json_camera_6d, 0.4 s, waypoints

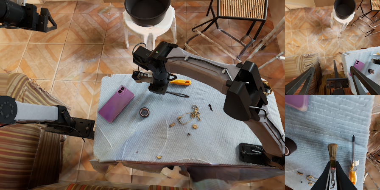R 76 -25 737, 9 37 92, 30 -89 33, 13. L -338 -235 566, 18 -11 98, 98 15 -16, 92. Camera 715, -9 -36 -93
{"right": {"position": [0.076, -0.025, 0.737], "rotation": [-0.950, -0.250, 0.190, 0.302, -0.894, 0.332], "gripper": 0.013}, "left": {"position": [-0.338, -0.235, 0.566], "rotation": [0.131, -0.982, -0.133, 0.976, 0.151, -0.159], "gripper": 0.092}}

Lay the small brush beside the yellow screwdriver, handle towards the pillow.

{"right": {"position": [0.076, -0.024, 0.757], "rotation": [-0.990, -0.059, 0.130, 0.103, -0.928, 0.359], "gripper": 0.000}, "left": {"position": [-0.338, -0.235, 0.565], "rotation": [0.131, -0.982, -0.133, 0.976, 0.151, -0.159], "gripper": 0.092}}
